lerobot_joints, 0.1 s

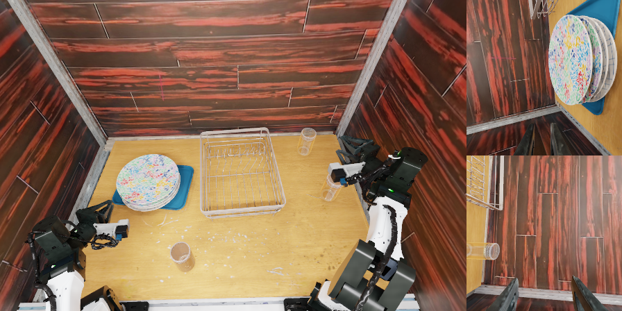R joints -36 79 59 9 -66 -100, 383 -396 335, 86 50 -8, 7 5 100, 56. L joints 30 41 22 -4 43 108, 276 334 200, 92 -25 -29, -27 11 -96, 17. Camera -110 -69 898, 64 0 -77, -2 -100 -2
{"right_j1.pos": -36.5, "right_j2.pos": 79.2, "right_j3.pos": 59.4, "right_j4.pos": 9.1, "right_j5.pos": -66.0, "right_j6.pos": -99.9, "right_grip.pos": 60, "left_j1.pos": 29.8, "left_j2.pos": 40.7, "left_j3.pos": 21.7, "left_j4.pos": -4.1, "left_j5.pos": 43.2, "left_j6.pos": 108.1, "left_grip.pos": 18}

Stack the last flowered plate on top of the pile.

{"right_j1.pos": -36.5, "right_j2.pos": 79.2, "right_j3.pos": 59.4, "right_j4.pos": 9.1, "right_j5.pos": -66.0, "right_j6.pos": -99.9, "right_grip.pos": 61, "left_j1.pos": 29.8, "left_j2.pos": 40.8, "left_j3.pos": 21.0, "left_j4.pos": -5.0, "left_j5.pos": 43.3, "left_j6.pos": 108.1, "left_grip.pos": 17}
